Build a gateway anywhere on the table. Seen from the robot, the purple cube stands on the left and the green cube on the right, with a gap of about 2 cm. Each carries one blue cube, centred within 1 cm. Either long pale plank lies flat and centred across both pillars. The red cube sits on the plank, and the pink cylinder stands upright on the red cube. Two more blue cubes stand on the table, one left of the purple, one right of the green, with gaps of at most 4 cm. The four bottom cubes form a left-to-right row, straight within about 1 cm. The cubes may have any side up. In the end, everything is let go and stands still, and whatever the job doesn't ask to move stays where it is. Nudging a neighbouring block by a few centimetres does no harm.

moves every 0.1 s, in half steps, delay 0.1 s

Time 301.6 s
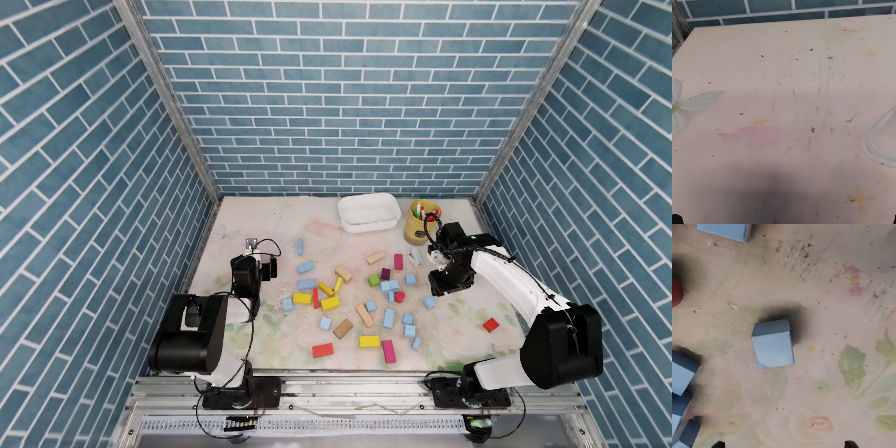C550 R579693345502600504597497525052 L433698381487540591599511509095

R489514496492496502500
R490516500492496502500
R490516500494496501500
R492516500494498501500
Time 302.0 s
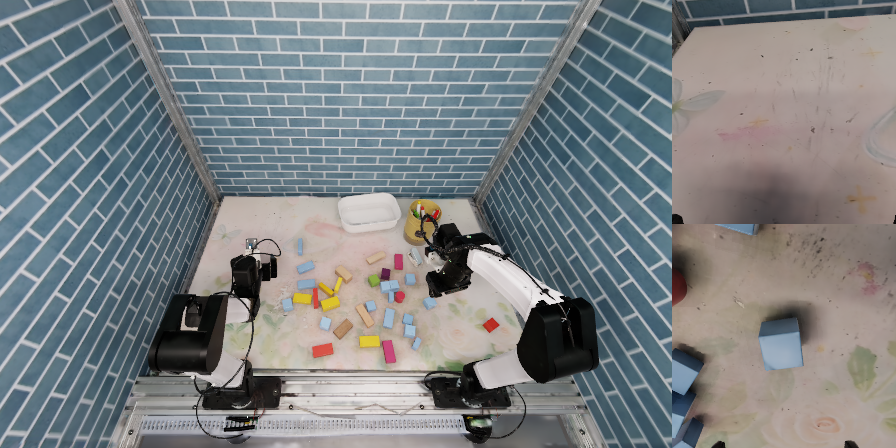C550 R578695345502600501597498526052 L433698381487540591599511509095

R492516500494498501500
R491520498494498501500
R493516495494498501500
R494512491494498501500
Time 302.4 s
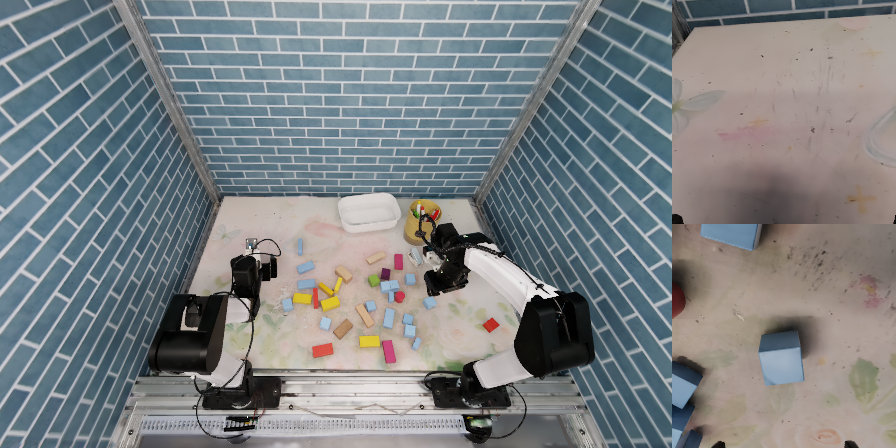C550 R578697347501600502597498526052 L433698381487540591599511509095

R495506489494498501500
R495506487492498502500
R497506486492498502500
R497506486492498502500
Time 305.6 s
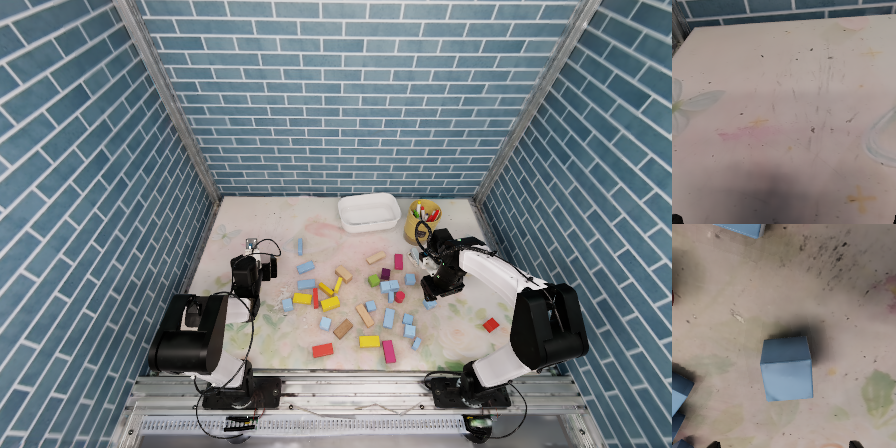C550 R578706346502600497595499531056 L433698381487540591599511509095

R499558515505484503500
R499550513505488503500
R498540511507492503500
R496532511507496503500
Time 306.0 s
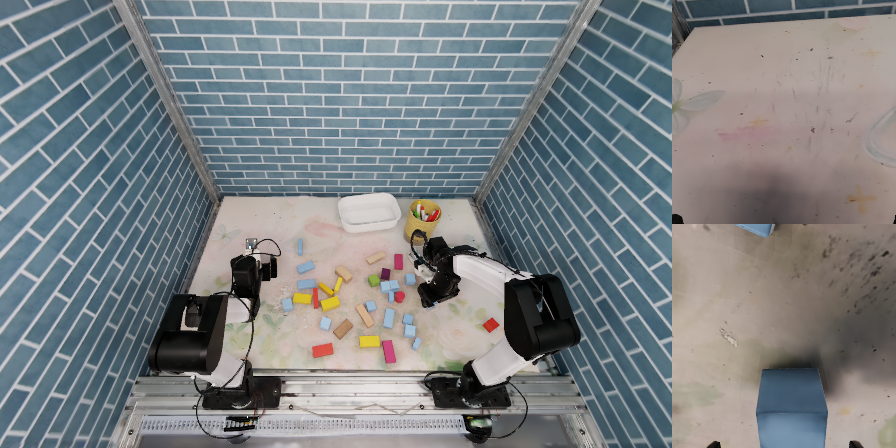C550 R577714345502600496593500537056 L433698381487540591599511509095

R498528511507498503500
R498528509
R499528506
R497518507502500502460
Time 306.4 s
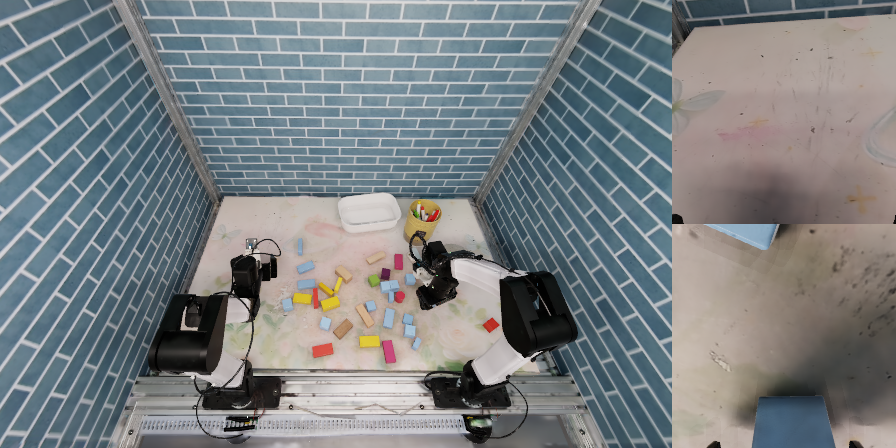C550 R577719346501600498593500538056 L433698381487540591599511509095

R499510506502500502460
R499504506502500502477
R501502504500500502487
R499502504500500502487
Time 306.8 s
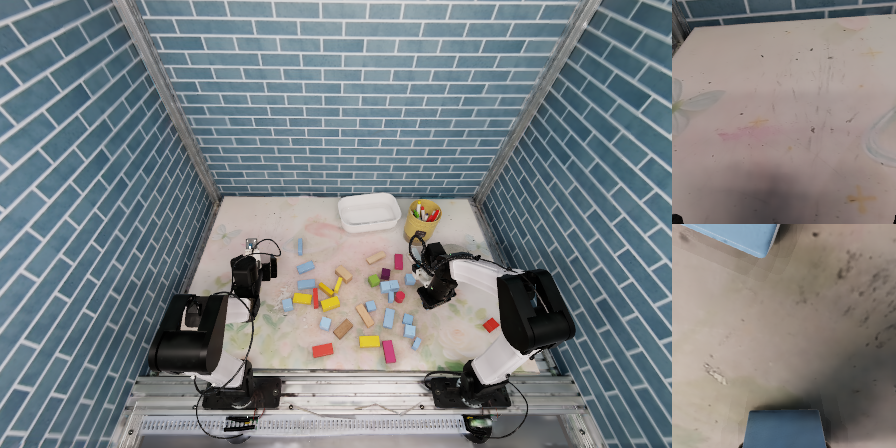C550 R577720346501600498593500538029 L433698381487540591599511509095

R499502504500500502487
R499486504
R499468504
R499434506
R500400508502504502490
R520396526506512501490
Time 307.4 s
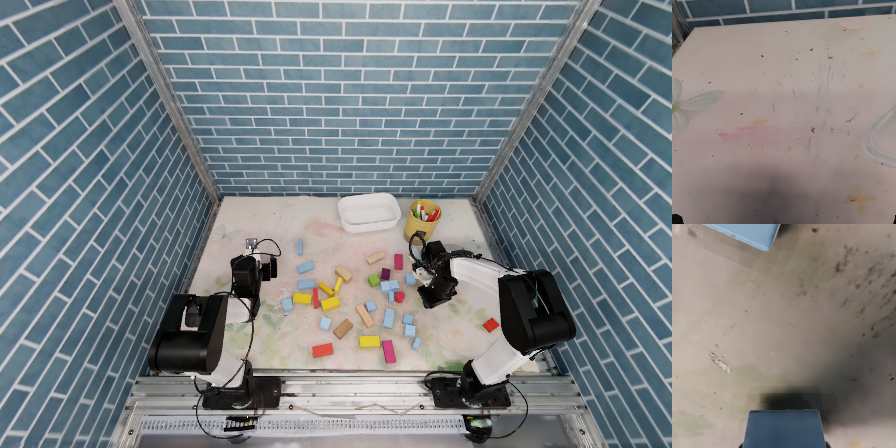C550 R577716346501600497593500538029 L433698381487540591599511509095

R542414534504522501490
R556442531500526500490
R565468533498526498490
R564486539496524499490
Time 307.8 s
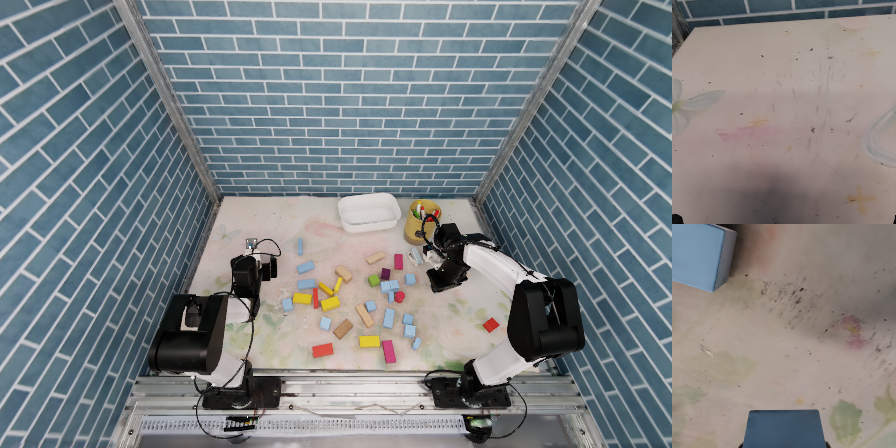C550 R583703354500600503596499529029 L433698381487540591599511509095

R566496547498524500490
R569500554500524500490
R568500559504524499490
R559498553504520499490
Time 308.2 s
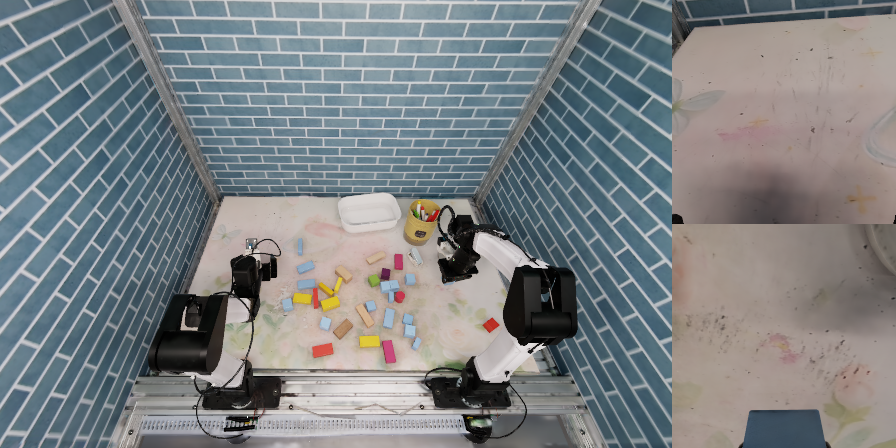C550 R594704362501600501599499513029 L433698381487540591599511509095

R549512544504518501490
R539520536506518501490
R534524533506516501490
R525516529506514501490
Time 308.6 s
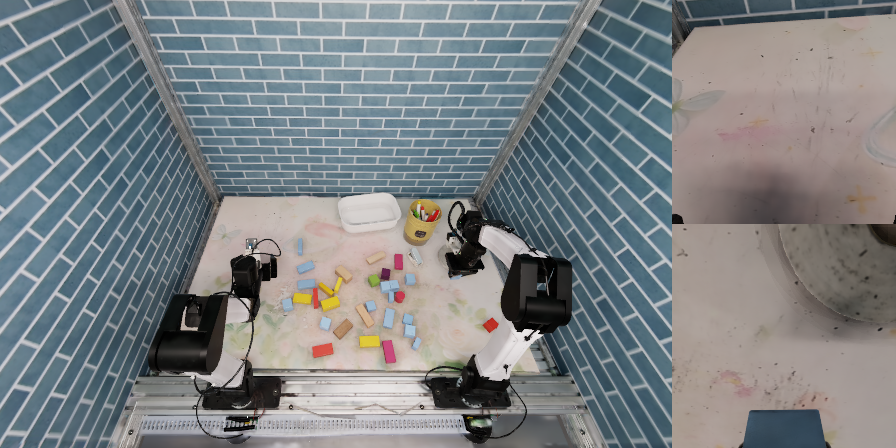C550 R600707366501600501600499507029 L433698381487540591599511509095

R516516525506512501490
R511514522506510501490
R510516518506508501490
R509518512504508501490
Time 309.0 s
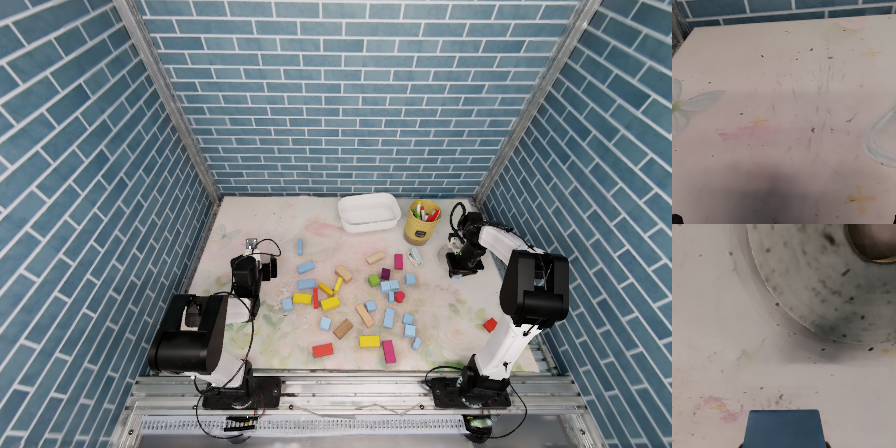C550 R602710369501600502600499504029 L433698381487540591599511509095

R508520508504508501490
R507522505502508500490
R507522503500508500490
R507522503500508500490
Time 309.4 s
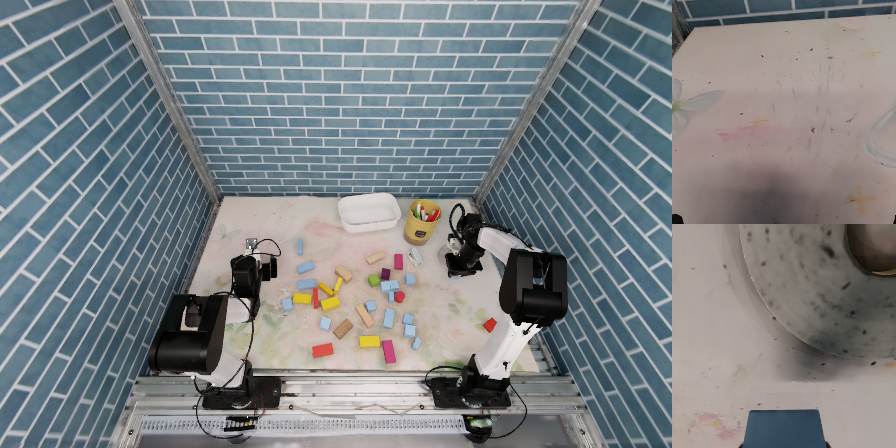C550 R602712369501600503600499503029 L433698381487540591599511509095

R507516503500506500490
R507510503
R507506503
R507504503
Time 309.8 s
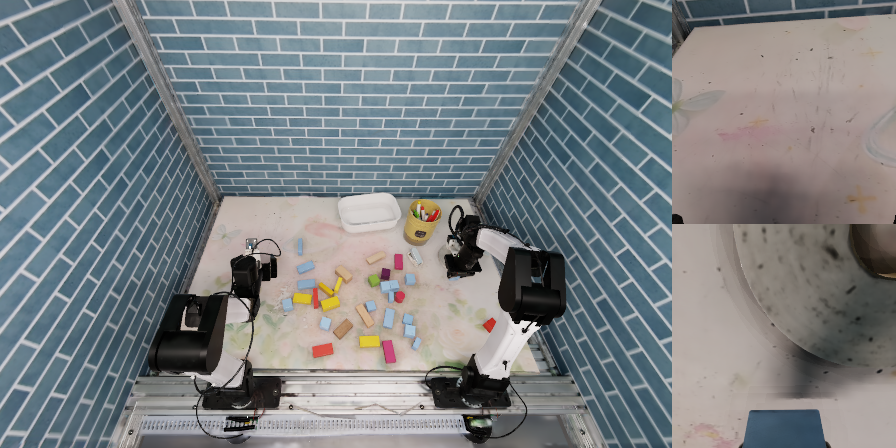C550 R602714369501600503600499502029 L433698381487540591599511509095

R506506501
R506506501
R506504501
R506506501
R506504501
R506506501
R506504501
R506504501
R506504501
R506504501
R506504501
R506504501
R506502501
R504502499
hold
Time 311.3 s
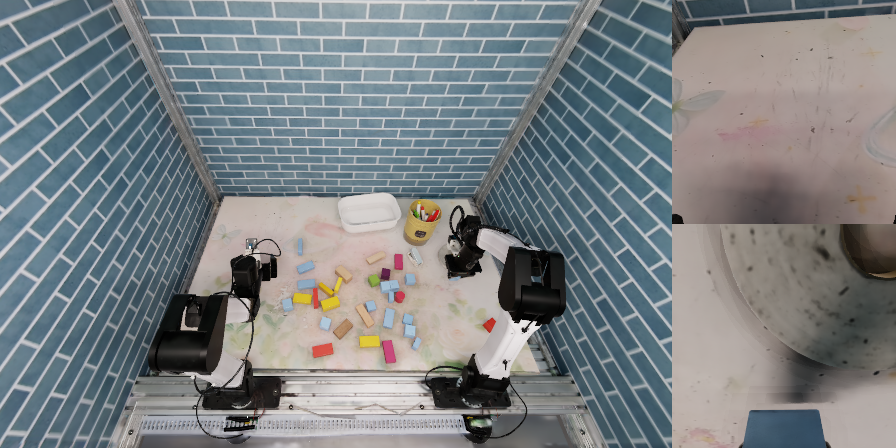C550 R603714369501600502600499500029 L433698381487540591599511509095

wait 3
R501510496498500500490
R502518491494500501490
R502524489492500502490
R500528490490500502490
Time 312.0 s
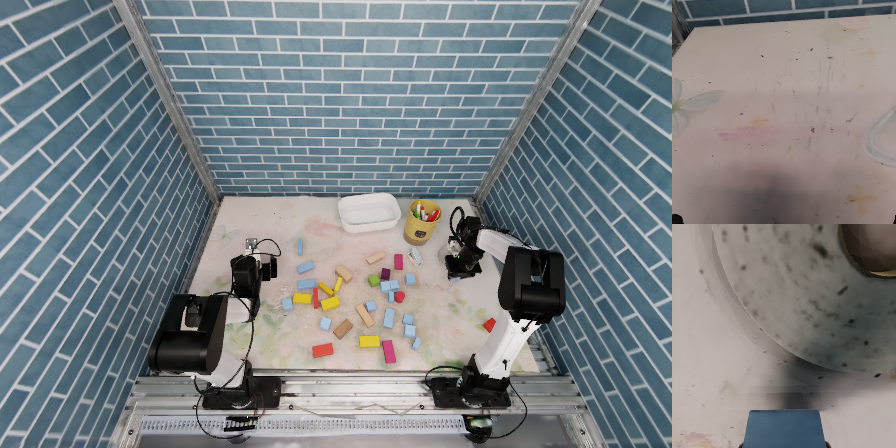C550 R603716369501600502600499500030 L433698381487540591599511509095

R498524492492500502490
R498520492492500502490
R499510496496500501514
R500504498498498500514
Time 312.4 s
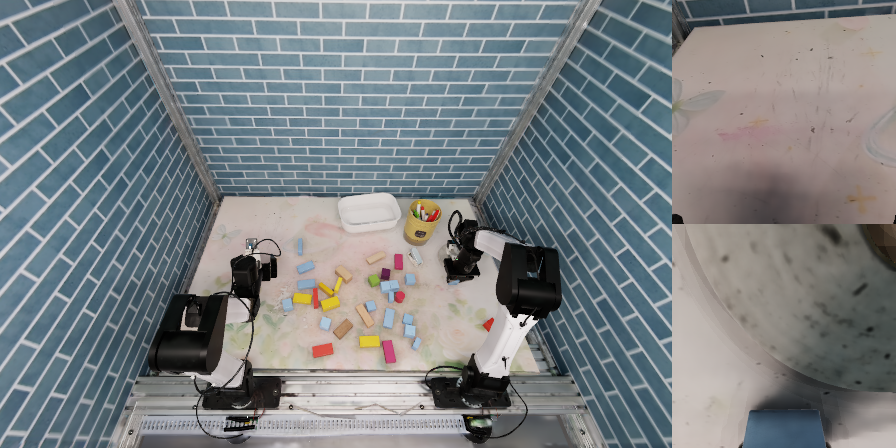C550 R603720368500600498600500500030 L433698381487540591599511509095

R500504498498500500511
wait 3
R500482498
R500460500
R488422501
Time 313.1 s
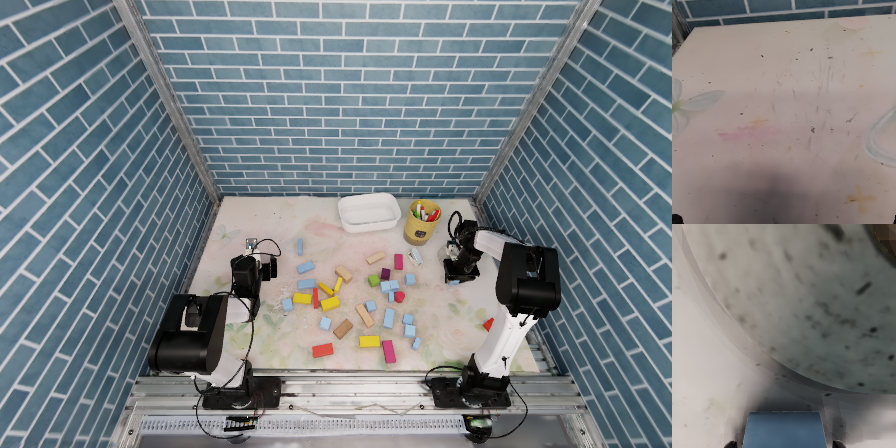C550 R603720367500600496600500499042 L433698381487540591599511509095

R477386505502504500500
R450388507504506499500
R427404502504506499500
R407432494500506500500
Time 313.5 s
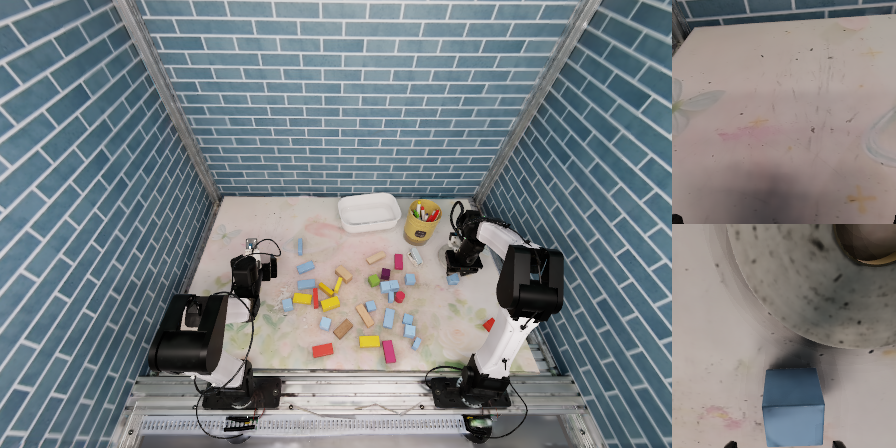C550 R600709370500600497600499497042 L433698381487540591599511509095

R428454489498508500500
R431458495500510500500
R427456502504512501500
R414452509506512501500
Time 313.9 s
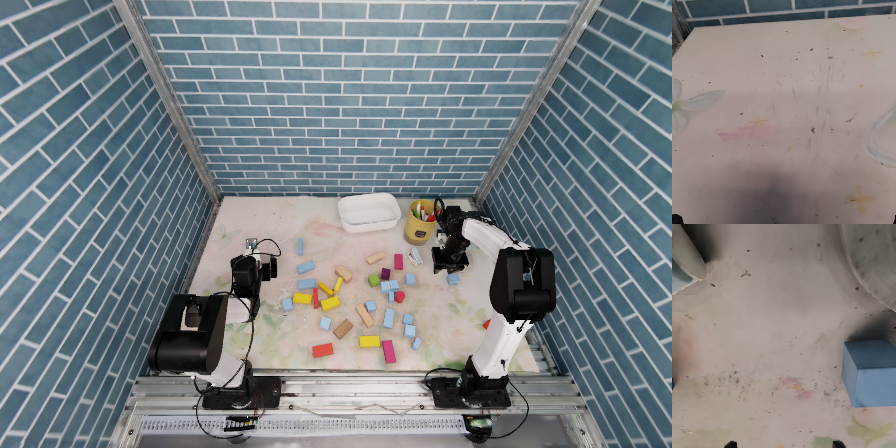C550 R588705369501600495600499495042 L433698381487540591599511509095

R426458506506510501500
R425462504504510501500
R425466502502512502500
R415466505502514500500
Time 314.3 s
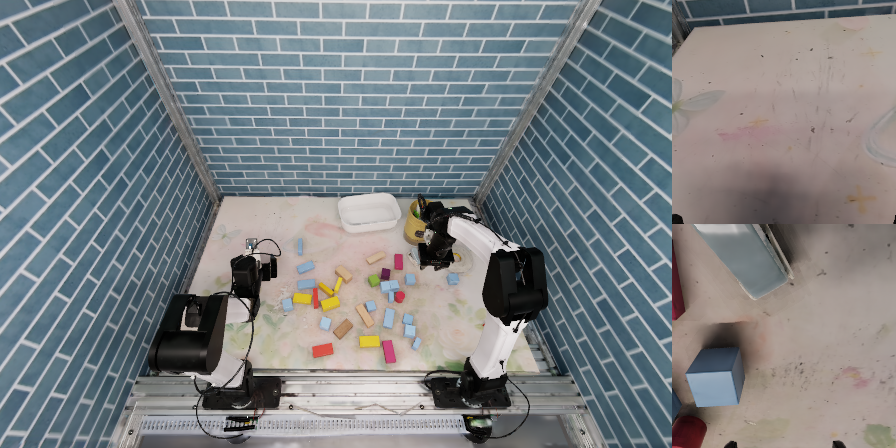C550 R576701370501600497600499491042 L433698381487540591599511509095

R427474504502510500500
R428480500500510500500
R428480498498512498500
R415474503500512498500
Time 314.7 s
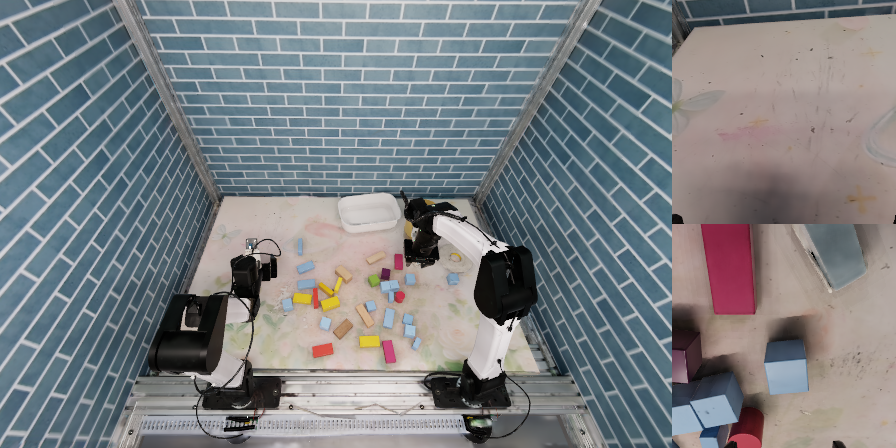C550 R563697371500600498599500486042 L433698381487540591599511509095

R433478501500508500500
R438488497500508498500
R446496496498510498500
R443498502498510498500
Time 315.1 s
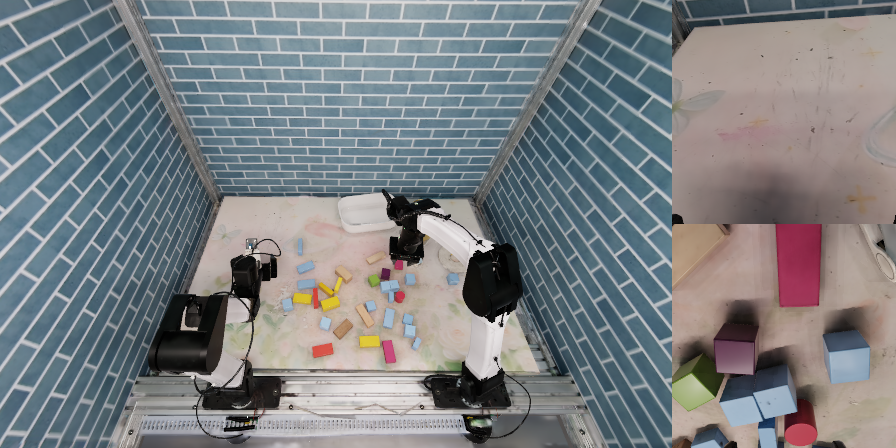C550 R552696372500600499598500482042 L433698381487540591599511509095

R452496498500506498500
R467504497
R479510497500504500500
R484516500500504500500
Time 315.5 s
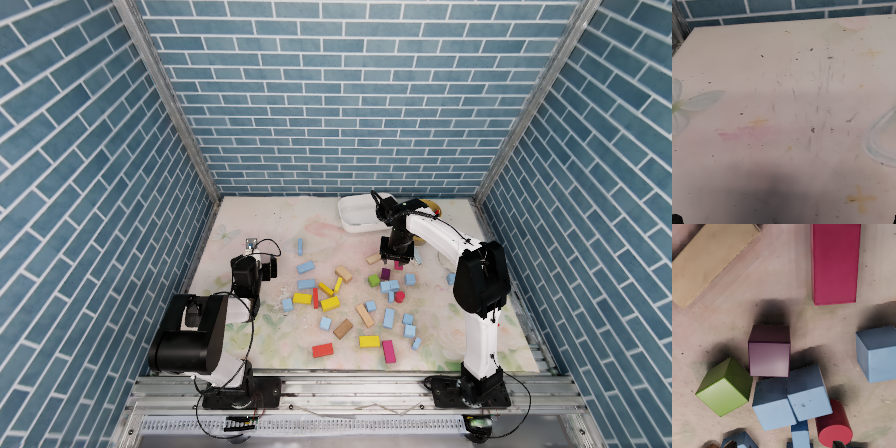C550 R547697372500600498598500480042 L433698381487540591599511509095

R482520500
R481520498502502500500
R483520498
R485520499
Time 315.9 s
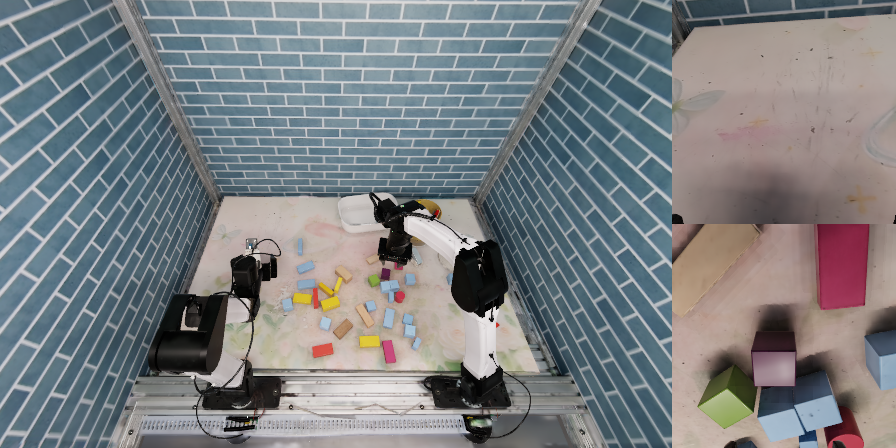C550 R546700373500600498597500477042 L433698381487540591599511509095

R488518501
R490516500
R491510498
R491506498
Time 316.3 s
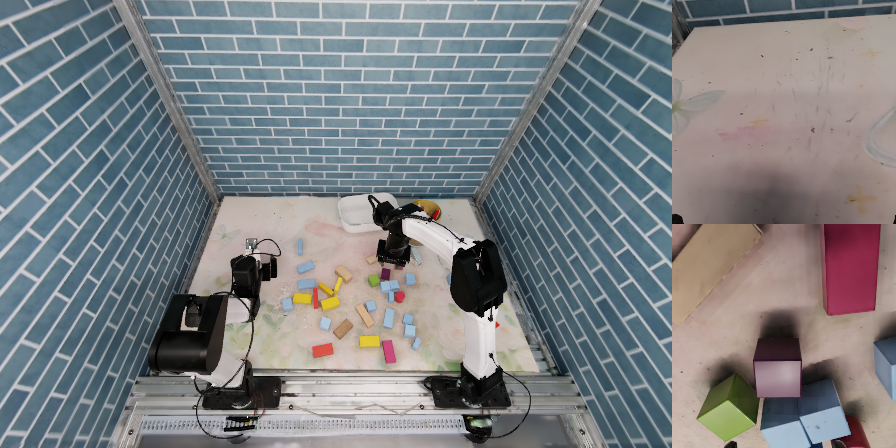C550 R545703373500600499597500476042 L433698381487540591599511509095

R491502498
R491502496
R491502496
R491502496
R491502496
R493502495
R493502495
R493502495
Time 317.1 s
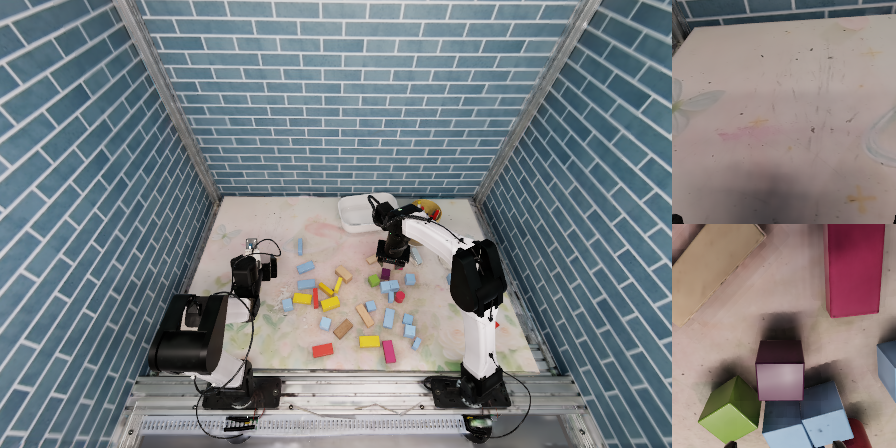C550 R545703373500600499597500476042 L433698381487540591599511509095

R495502497
R495502497
R495502497
R495502497
R495502497
R497500497
hold
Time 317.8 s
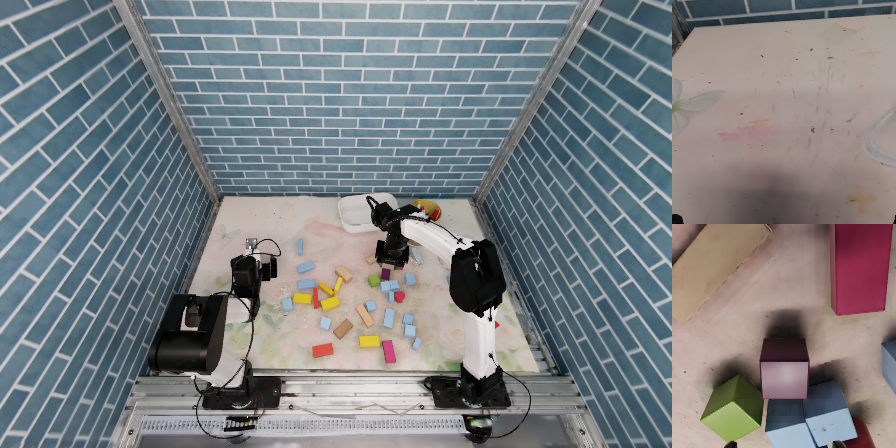C550 R544703373500600499597500477042 L433698381487540591599511509095

hold
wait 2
R506518507
R507538515
R510554516500502498500
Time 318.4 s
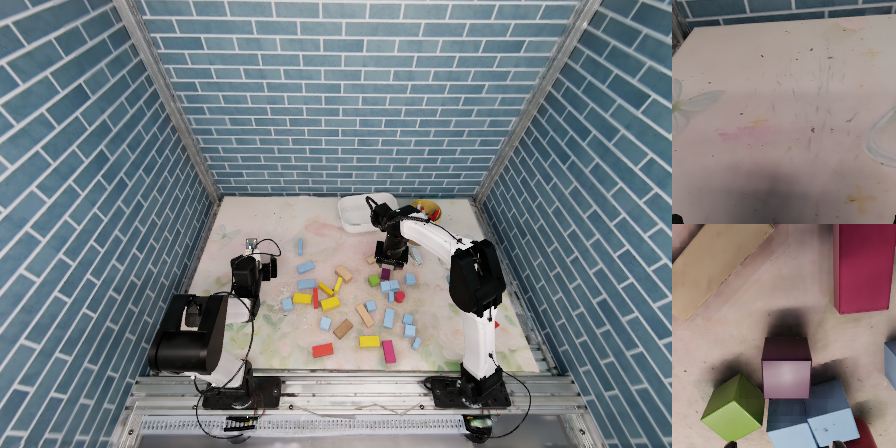C550 R544705373500600499597500477042 L433698381487540591599511509095

R512562516
R511550512
R511538512
R509528514506502501500
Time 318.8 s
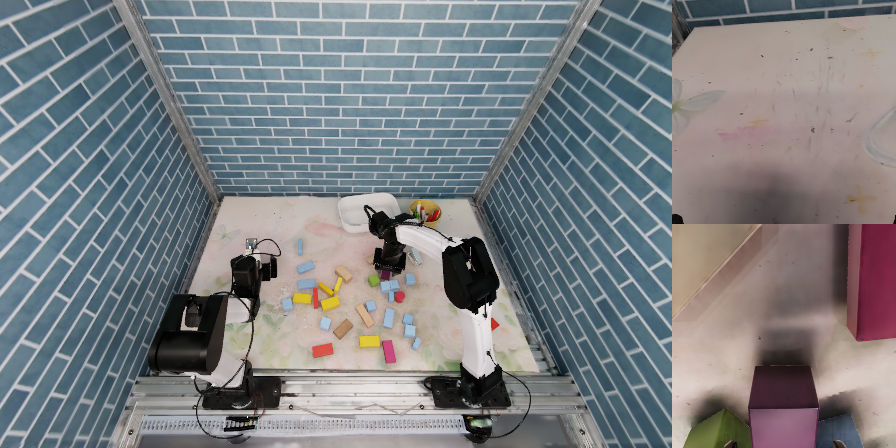C550 R544714372501600496597498477042 L433698381487540591599511509095

R508526517506502501500
R507526515
R509528512
R508520510502502500473
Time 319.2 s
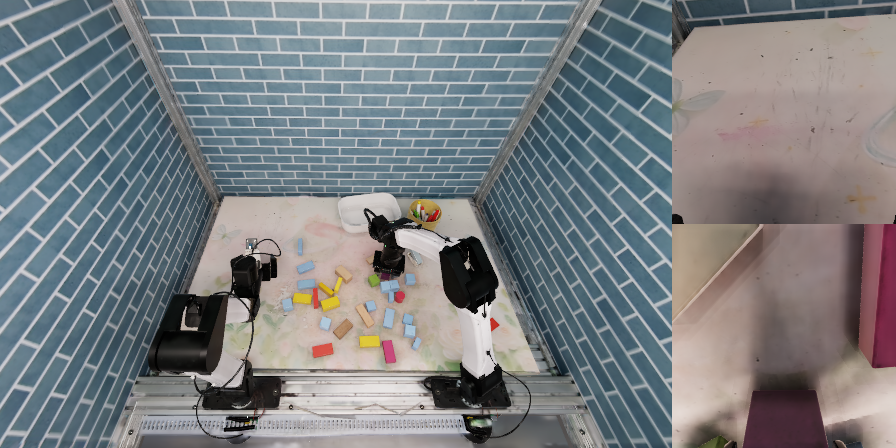C550 R544719372501600498597499477042 L433698381487540591599511509095

R509510512502502500473
R509502512502502500485
R509502512502502500487
R508502510502502500487
